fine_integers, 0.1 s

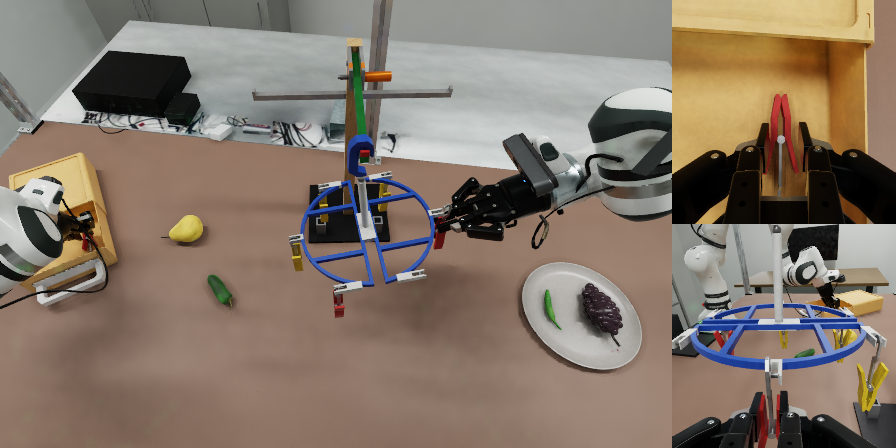R 549 -149 297, -29 89 -36, 96 29 -7, 18. L 569 722 39, 39 17 -91, 61 -78 12, 28. Camera 147 -15 839, 56 9 -82, 15 -99 0
54861,-14931,29688,-12438,-15954,-7705,1815,56888,72191,3937,-28629,-10354,-6737,2769

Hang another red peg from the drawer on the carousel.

55146,-14718,29551,-12454,-15897,-7724,0,57786,72774,2941,-28553,-10180,-6963,2806
